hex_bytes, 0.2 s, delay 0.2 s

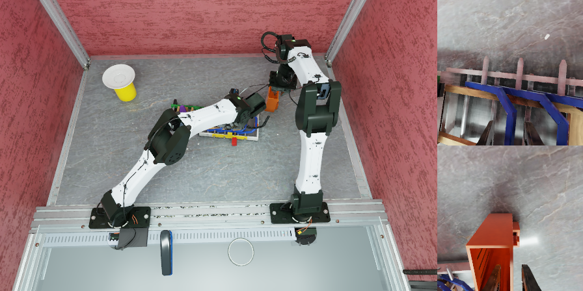R 242 825 658, 1 100 9, 98 0 -18, 23. L 31 876 563, -23 84 50, 97 25 1, 29. Camera 917, 0 89 46, 100 0 0

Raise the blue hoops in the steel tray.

7FB8007FD800800800C447EC7F58188057F7804B41
